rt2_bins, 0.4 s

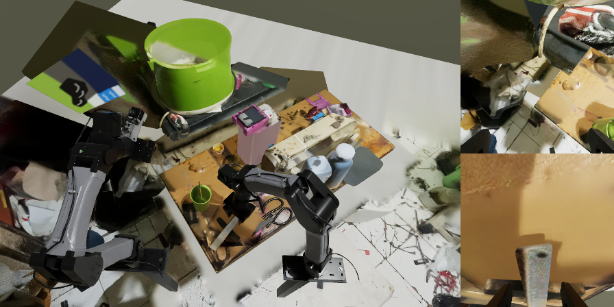R 161 -33 31, -23 15 -96, -57 -82 1, 46. L 294 278 309, 68 -14 -72, -28 -96 -8, 92. Camera -190 -31 993, 55 3 -83, 5 -100 0

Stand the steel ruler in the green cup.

0 128 127 127 126 129 128 127 128 128 128 128 128 128 0
